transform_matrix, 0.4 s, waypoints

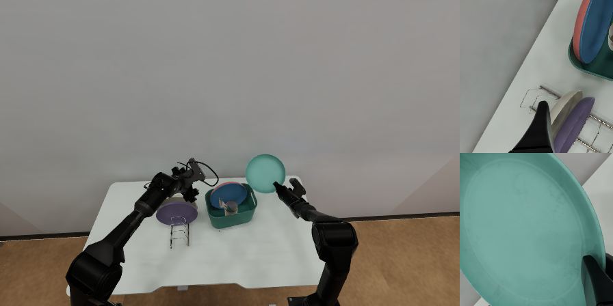R 486 -279 210, 81 11 -57, -39 -63 -67, 4. L 409 118 372, 58 -22 -78, -75 -52 -41, 69. Camera -90 2 1056, 70 -5 -72, -5 -100 2
right matrix: 0.434 -0.387 0.814 0.486 -0.766 -0.634 0.107 -0.279 0.475 -0.669 -0.572 0.210; gripper: 0.004
left matrix: 0.312 -0.750 0.583 0.409 -0.827 -0.516 -0.222 0.118 0.467 -0.413 -0.782 0.372; gripper: 0.069

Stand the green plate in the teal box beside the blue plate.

right matrix: 0.490 0.232 0.840 0.484 -0.080 -0.948 0.309 -0.204 0.868 -0.218 -0.446 0.274; gripper: 0.000
left matrix: 0.312 -0.751 0.582 0.409 -0.828 -0.516 -0.222 0.118 0.467 -0.412 -0.782 0.372; gripper: 0.070
